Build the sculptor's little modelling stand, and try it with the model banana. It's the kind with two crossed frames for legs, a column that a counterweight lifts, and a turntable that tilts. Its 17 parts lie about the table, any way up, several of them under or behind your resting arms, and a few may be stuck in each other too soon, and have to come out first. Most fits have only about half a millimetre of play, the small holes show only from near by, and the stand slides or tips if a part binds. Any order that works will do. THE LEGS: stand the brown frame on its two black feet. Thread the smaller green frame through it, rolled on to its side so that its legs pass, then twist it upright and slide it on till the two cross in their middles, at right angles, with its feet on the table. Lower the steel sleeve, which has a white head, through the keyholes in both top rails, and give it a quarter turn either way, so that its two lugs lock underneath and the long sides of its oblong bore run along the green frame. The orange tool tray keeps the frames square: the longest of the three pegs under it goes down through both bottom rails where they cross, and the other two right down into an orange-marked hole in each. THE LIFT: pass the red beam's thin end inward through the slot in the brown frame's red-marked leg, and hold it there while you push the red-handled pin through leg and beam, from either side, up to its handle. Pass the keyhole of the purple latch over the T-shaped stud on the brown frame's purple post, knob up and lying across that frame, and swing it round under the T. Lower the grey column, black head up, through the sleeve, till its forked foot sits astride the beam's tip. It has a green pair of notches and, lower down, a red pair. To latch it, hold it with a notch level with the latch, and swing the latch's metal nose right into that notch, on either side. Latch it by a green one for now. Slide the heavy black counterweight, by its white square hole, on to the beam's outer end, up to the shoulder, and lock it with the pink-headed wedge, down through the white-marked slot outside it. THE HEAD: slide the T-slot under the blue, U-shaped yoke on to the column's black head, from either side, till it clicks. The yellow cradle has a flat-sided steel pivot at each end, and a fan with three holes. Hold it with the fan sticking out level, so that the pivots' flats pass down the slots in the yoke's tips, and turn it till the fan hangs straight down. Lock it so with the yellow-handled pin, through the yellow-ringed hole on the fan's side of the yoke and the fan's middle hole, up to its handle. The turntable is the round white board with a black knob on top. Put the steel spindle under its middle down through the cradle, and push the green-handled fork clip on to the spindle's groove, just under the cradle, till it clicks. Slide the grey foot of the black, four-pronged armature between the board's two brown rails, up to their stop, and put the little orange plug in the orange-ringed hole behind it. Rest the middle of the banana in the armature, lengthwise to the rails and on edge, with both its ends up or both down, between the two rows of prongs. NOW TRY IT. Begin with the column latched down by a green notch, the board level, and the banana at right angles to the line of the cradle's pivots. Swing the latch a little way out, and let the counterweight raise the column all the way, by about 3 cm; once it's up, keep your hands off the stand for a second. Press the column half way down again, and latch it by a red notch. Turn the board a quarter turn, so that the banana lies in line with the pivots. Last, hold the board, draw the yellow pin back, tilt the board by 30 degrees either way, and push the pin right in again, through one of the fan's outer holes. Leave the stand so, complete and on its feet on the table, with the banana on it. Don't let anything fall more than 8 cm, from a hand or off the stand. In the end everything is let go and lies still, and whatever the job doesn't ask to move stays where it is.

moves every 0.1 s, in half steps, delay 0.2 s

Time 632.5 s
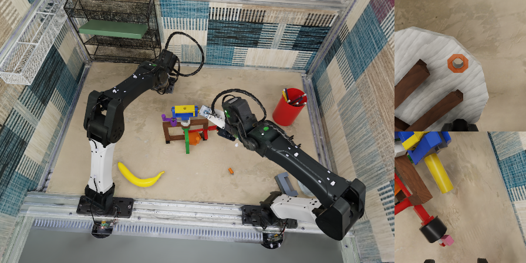C560 R527679366476566571543442569032 L468707422496586552597515482012

R557522479487536515500 L525388442501540492490
R559522479485538517500 L525394436501542492490
R562524477485540519500 L524398430501546492490
R557524479485534515500 L521412434502542494490
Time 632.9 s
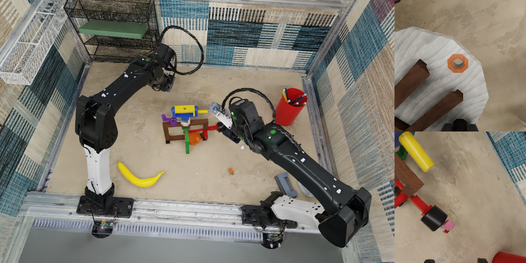C560 R533679365481567572559449563032 L470695415506586550593514465012

R558524477485536517500 L522410428503544492490
R560524475485538517500 L524408422505548492490
R550524478485532515500 L521420432505540492490
R554524474485534517500 L520422424505544492490
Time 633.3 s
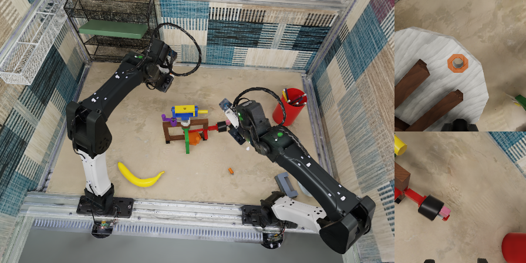C560 R539679363486568572574459553032 L472686408516587547584513448012

R558526473483538519500 L519426416503548492490
R546524476485532515500 L516444428501540492490
R548524472485532519500 L518442420503544492490
R552526472484536521500 L519444412505550492490
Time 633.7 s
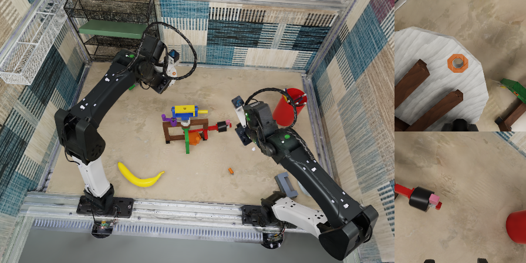C560 R546679362492569572585468541032 L473677400526586544573512433012

R562524469482542526500 L520442398505556490490
R561526465482544528500 L522438394507560487490
R559526463480544530500 L524440394509562485490
R557526463480544530500 L524448394511562485490
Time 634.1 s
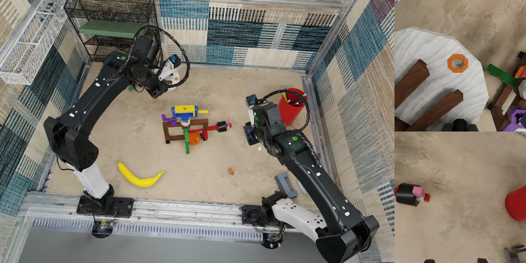C560 R554679360497571570595479525032 L475672391536585539558512419012

R549522464482538528500 L526460396511562485490
R537518465486530523500 L526462396511562485490
R507508467493502509500 L526464400513562483490
R483500469500480494500 L526468404513562481490
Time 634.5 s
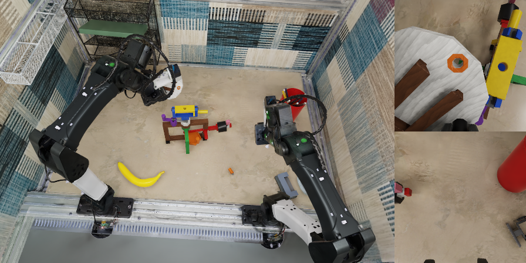C560 R563681357503576565600493504032 L477667378548582531535515407012

R482500475501478490500 L522472424509546483490
R478502478501472486500 L522476430509544483490
R484504479501474482500 L523478434509542483490
R484506479502474480500 L521480432509540483490
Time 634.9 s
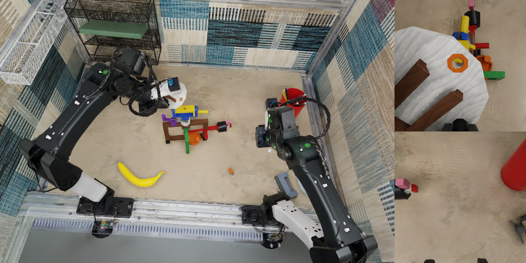C560 R561679355499574567599494508032 L479666369558579522513518402012

R493508483501482484500 L520474444509532483490
R499508486501486484500 L518474450509528481490
R501512488499486484500 L517476457507526481490
R499512486499486484500 L517478457507526483490
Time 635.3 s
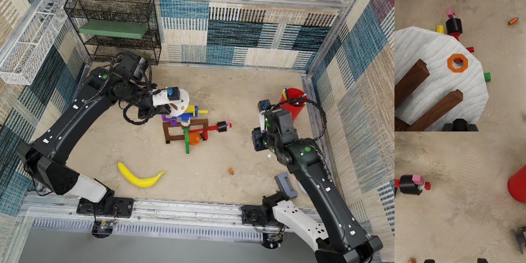C560 R557678353494572569597488520032 L481667363562577515499520402012

R499510486501486486500 L519476458507524483490
R499510486501486486500 L519476456507524481490
R499510486501486486500 L516476455507524481490
R501512490499490486500 L515474461507520481490
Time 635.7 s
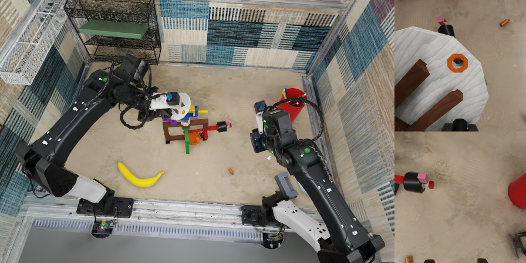C560 R556677352493572569595484526032 L481667361564576512492522403012

R503514492499494488500 L513472467505516484490
R507516493497498490500 L512472471503512486490
R509516493497498492500 L512472473503510486490
R509516493498500494500 L510472473503510486490
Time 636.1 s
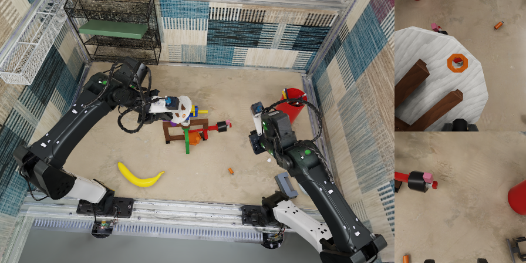C560 R554676352491571570593480532032 L482668358567574509486524404012

R509516493496500494500 L510472473501510486490
R507514493 L508476477501508488490
R506508496 L507486485499506492490
R506508496 L504494494
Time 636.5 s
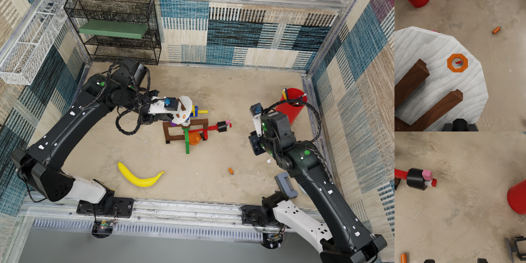C560 R554677351492571570592479532032 L483666357570571508484526405012

R504504496
R502502498
L498504502
L498504502
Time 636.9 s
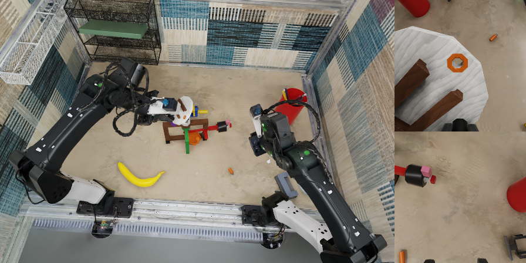C560 R555678351493572569592478533032 L484664355572569506483527405012

L500504502
L500504502
L500504502
L498504502
L498504502
L500504502
R488494495506486494490 L507514483504514498490
R475488492509472485490 L513524467509528493490
R465484489512462479495 L520536452513540487490
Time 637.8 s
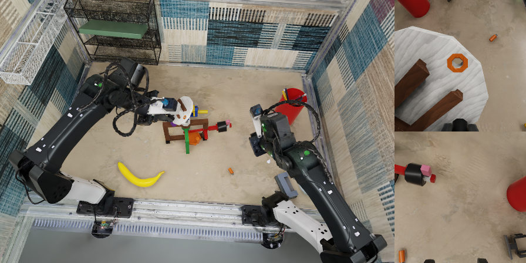C560 R555679350493572569592477533030 L484664355572569506482527405012

R461482487514456475500 L528530446519548480490
R461480489516456475500 L532530445522550474490
R463478491518456474500 L536534447524552472490
R476480496515470481500 L527518464520538476490
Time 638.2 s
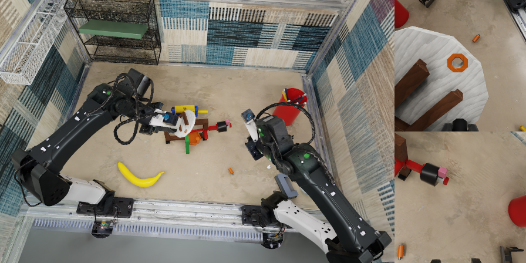C560 R550677348486570570581468548022 L486674348573568494467528410012

R474478498515468483500 L519496482517524481490
R468474497517466481500 L512476497513512483490
R459470493518458478500 L508478497509506487490
R455464492520454478500 L504482494505504492490
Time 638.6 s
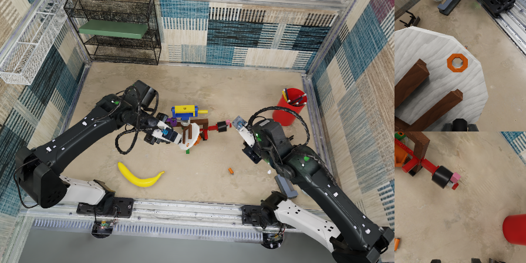C560 R546676346481569570567457560022 L490679343576563485454536419012

R457460493520454480500 L501484492504504494490
R455460494520454480500 L500488494
R451462494520452478500 L500494496
R449466492518450478500
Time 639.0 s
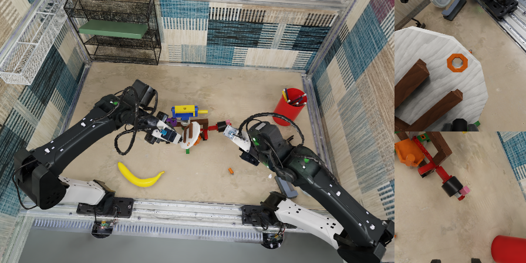C560 R541674343474567570546445570022 L490677343578561486454541421012

R449466490518450478500
R447466488518450478500
R445466486519448480500
R447468484517448481500
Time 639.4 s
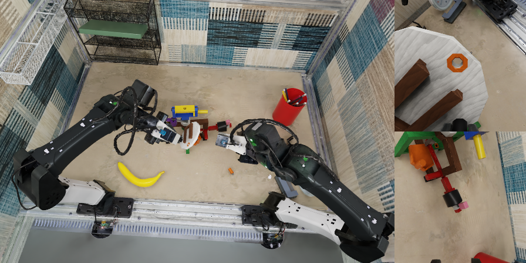C560 R535671342467566568521435573022 L491677343579560485454541422012

R447468484517448481500
R446468482517448481500
R446470480516448479500
R448472480514446477500
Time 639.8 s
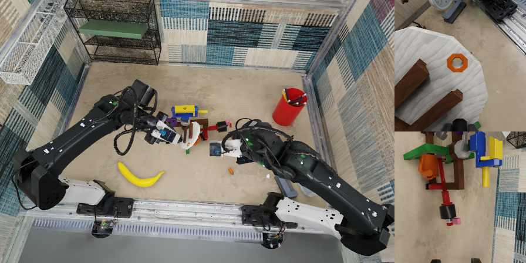C560 R529668340460566564495429570022 L491677343579560485454541422012

R450474478514446477500
R452476478514446477500
R452480474512446475500
R454480472512446475500
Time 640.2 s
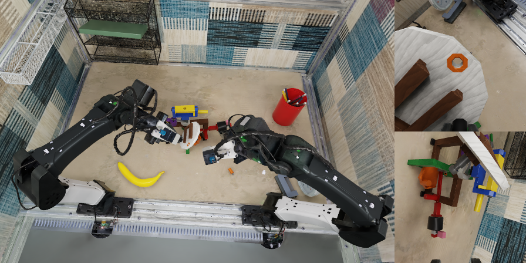C560 R522665338454567558470427561022 L490677343579560485454541422012

R454478472512446477500
R456482471512446475500
R468488476509460481500
R470490476507462483500
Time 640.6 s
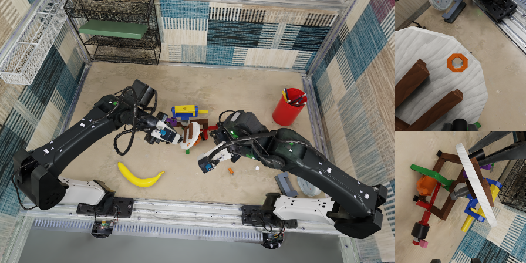C560 R516662336450570552447429546022 L490677343579560485454541422012

R474490476505464484500
R472488478505464486500
R476492480503472490500
R482496479501474490500
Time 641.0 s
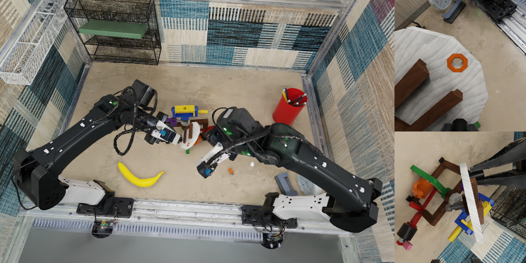C560 R512661335449572547434432533022 L490677342579560485454541421012

R480494480501476490500
R478490480503474490500
R476492480503472490500
R480494480501474490500
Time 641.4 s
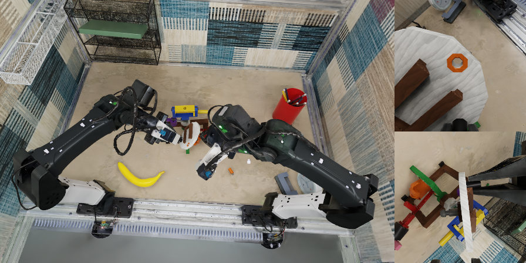C560 R510660334449574544428435525022 L490677342579560485454541421012

R485496483500482494500
R489498483498486496500
R493500485496490498500
R493500487496492500500
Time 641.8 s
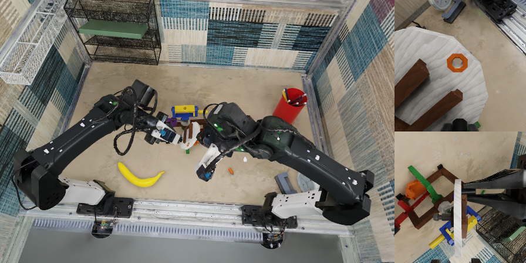C560 R508659333449575541423439516022 L490677342579560485454541421012

R493498487496492500500
R491498489496492500500
R493498491496494502500
R495500492
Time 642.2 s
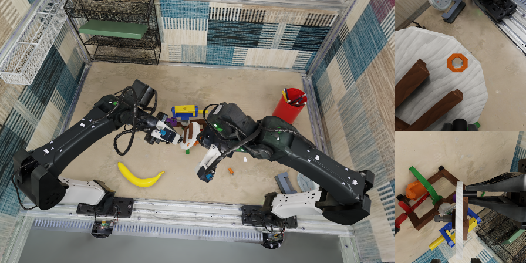C560 R508659333449576540422439515022 L490677342579560485454541421012

R498500494
hold
hold
hold
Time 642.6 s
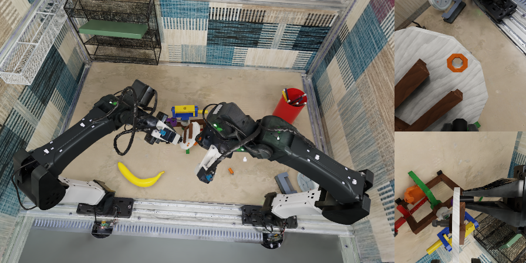C560 R507659331447576538422439514022 L490677342579560485454541421012

hold
R493514507
R485524511
R481530516
R479530518
R480524520
R481522518
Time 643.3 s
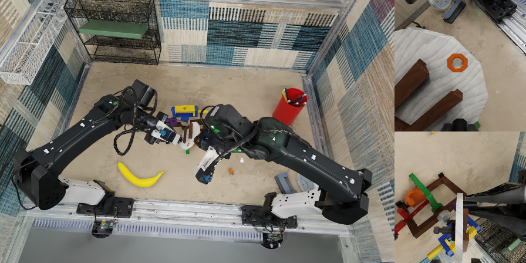C560 R506661332447577537422439514022 L490677342579560485454541421012

R485518517
R485518517
R487518519
R485520519
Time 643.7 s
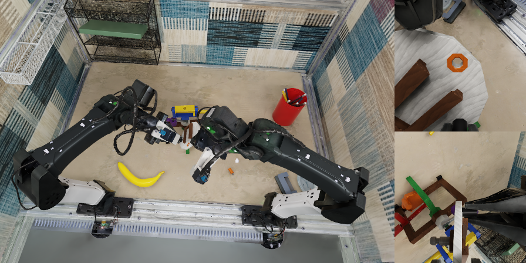C560 R503664332447576537422439514022 L490677342579560485454541421012

R489518517
R491514515
R495510512
R497508512
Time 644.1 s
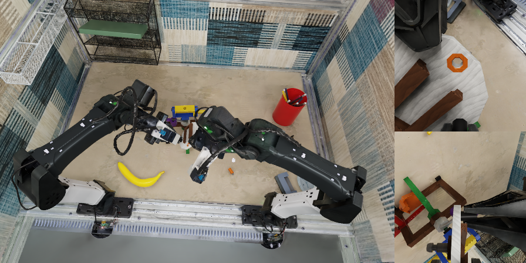C560 R502666334447576537422439513022 L490677342579560485454541421012

R499510512
R499510510
R499510508
R498506504
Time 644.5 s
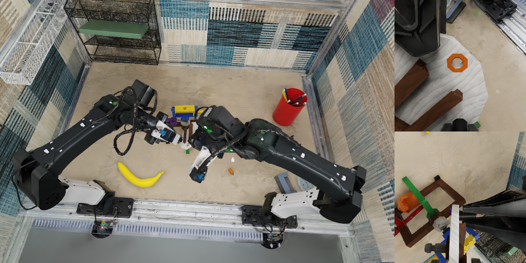C560 R502666334446576537422438514022 L490677342579560485454541422012

hold
hold
hold
R500500500500502500477
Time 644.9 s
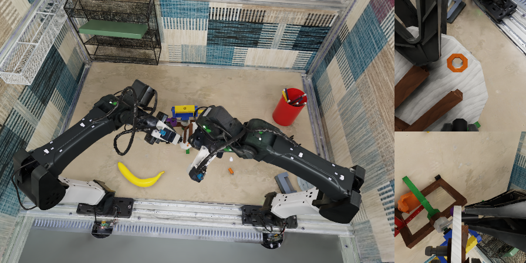C560 R501667335447576537422439514022 L490677342579560485454541422012

R502500500500502500477
R500500500500502500493
R500500500500502500494
R500500500500502500494
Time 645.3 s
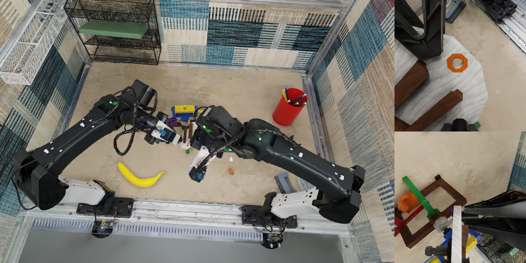C560 R501667335447576537422439514007 L490677343579560485454541422012

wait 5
L500500500500500500514
L500500500500500500513
L500500500500500500511
hold
hold
L498502500
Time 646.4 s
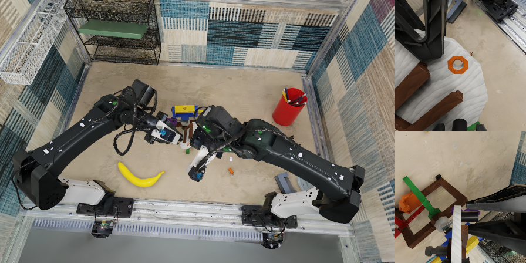C560 R501667335447576538423438516007 L490677343579560485454541422023

L490496503
L480490504
L458472507
L440458507
L454468498494502500500
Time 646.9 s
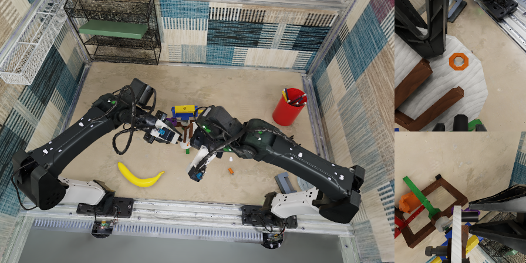C560 R501667335447576538423438516007 L489676344579560486454542422023

L475488484490506501500
L490506477488506501500
L497508482488504501500
L499506486490504499500
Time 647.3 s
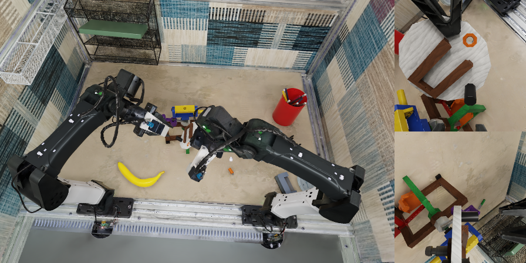C560 R501667335447576538422439515007 L483670346579561489455544422023

L501506488492504499500
L501506492492502499500
L500506496
L500506498
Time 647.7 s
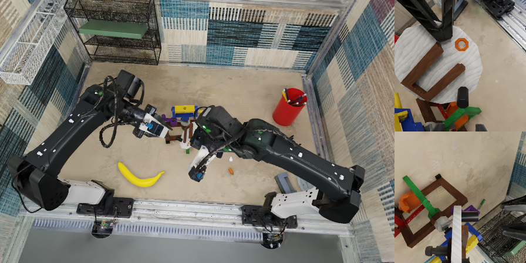C560 R501667335447576538422439515007 L482670344579560486454543422023

L500508500
L500508502
L500508502
L500506502
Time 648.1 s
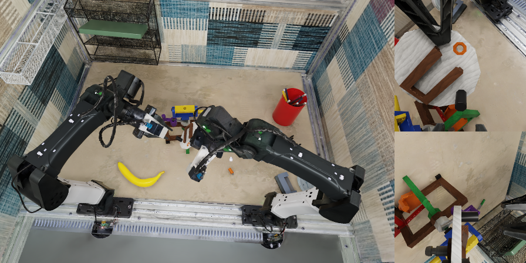C560 R501667335447576538422439515007 L482670344579559485454542422023

hold
hold
hold
hold
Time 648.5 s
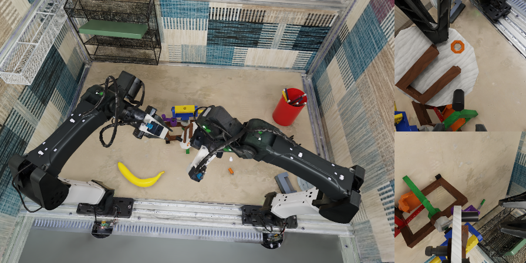C560 R501667335447576538422439515007 L482671344579560484454541421023

R519488517494512506493 L492480525501490492500
R539478531491526511493 L484460547501482484500
R539476531489526513494 L486458547503482482500
R542464529489528517494 L482456556504482478500
R540456525488530523494 L479458562508482473500
R536458521490526521494 L479464558508484475500
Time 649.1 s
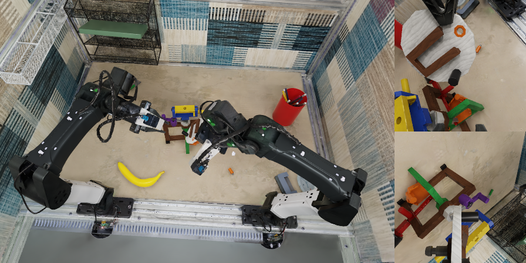C560 R506667340450577541425438525007 L479669350583556491463541417023

R534460519490526523494 L479478562510486477500
R534462519490526525493 L479494566508486477500
R534462521492526525493 L475504568506486479500
R532458522494526527493 L483520570509490483500
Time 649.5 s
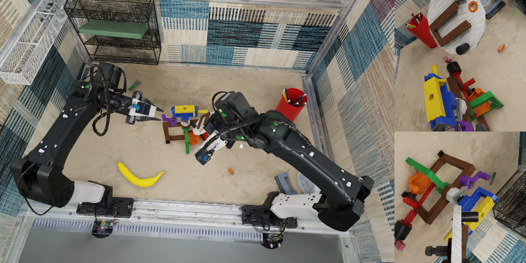C560 R512663345451574546435434538007 L475665360588547502478547414023

R530456524494526529493 L493530569511494485500
R526458522496526528493 L499534562509496489500
R527454532499528534493 L502518544509498491500
R525448540503530540493 L502498524511500493500
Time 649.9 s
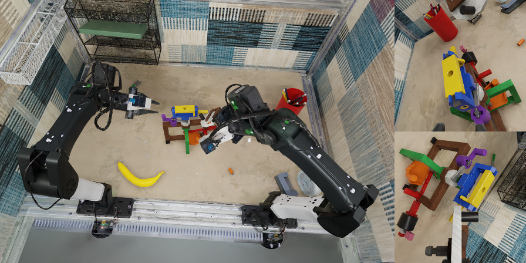C560 R519660350453572551448431550007 L471671370591540509487547413023

R521448557510530547493 L503486510510502495500
R511454563514528549493 L502486504508500497500
R493462569520518549493 L502490502
R480460574526510550493 L500490502
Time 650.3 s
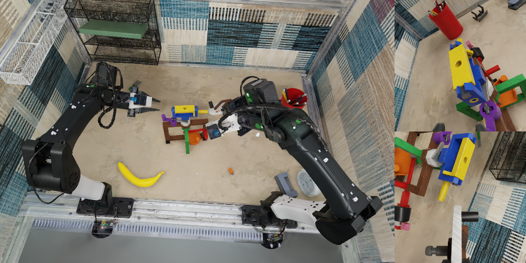C560 R525655356452564560468424556007 L471674374592538510489549414023

R466462571532500546494 L500492500
R457460566538494543493 L500492498
R448458554541486539493 L500494498
R444462549543482535493 L500494498
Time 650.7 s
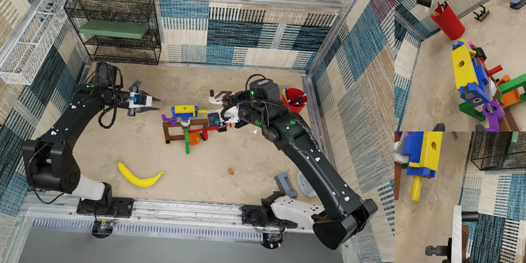C560 R524657367448551568486416552007 L471673375592538511490551414023

R439468539543476531493 L500494498
R436474531542474529493 L500496498
R435482517544468525493
R432484505546466522493
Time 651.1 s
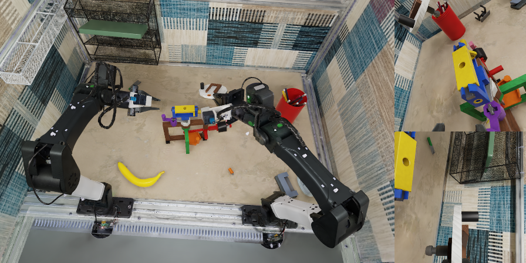C560 R517660373437535570493409540007 L471672375592537511490552415023

R435484493548464520493
R437484485548462518493
R444480474545464516493
R449478470541466515493
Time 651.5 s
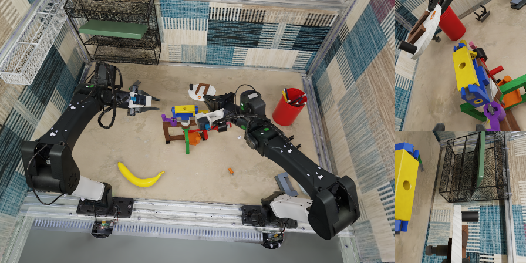C560 R509666375427522564495404527007 L471672374592537511490552415023

R457478467537470513493
R463478469533474511494
R470482470529478510494
R476484474525480508493
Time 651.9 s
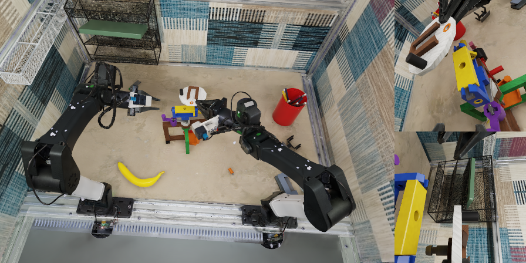C560 R503669372418511556496401513007 L471672374592537511490552415023

R478488476521482506493
R480490478519484507493
R482494477516486505493
R482496477514486505493
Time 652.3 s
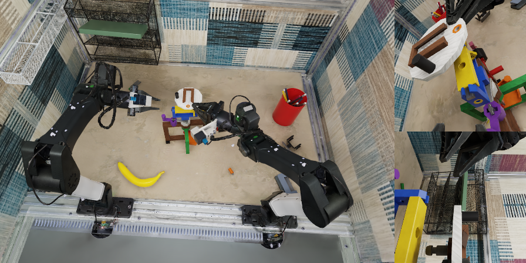C560 R500669370413505550497400504007 L471672374592537511490552415023

R486494481514488505493
R489492485510490505493
R491490489508492503493
R491490491508494503493
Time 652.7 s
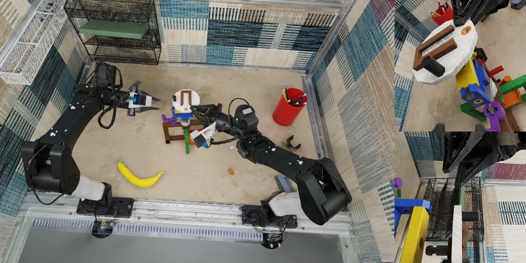C560 R499670368411502546498400500007 L471672374592537511490552415023

R493490491506494504493
R493490491506494504494
R493494493504496504493
R496498494
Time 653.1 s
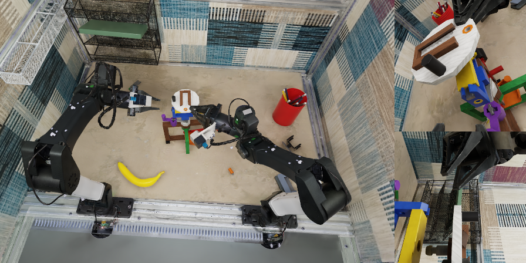C560 R498670368411501545498400498007 L471672374592537511490552415023

hold
hold
hold
hold
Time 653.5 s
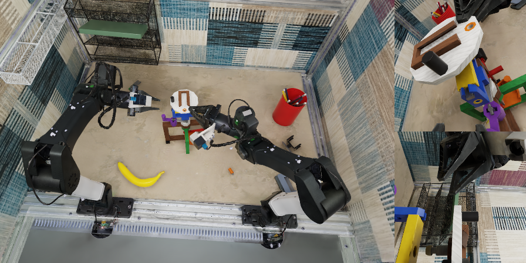C560 R498669367410499543500400496007 L471672374592537511490552415023

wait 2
R502506502
R504512504496500500493
R504516506
R504512506
R504506504
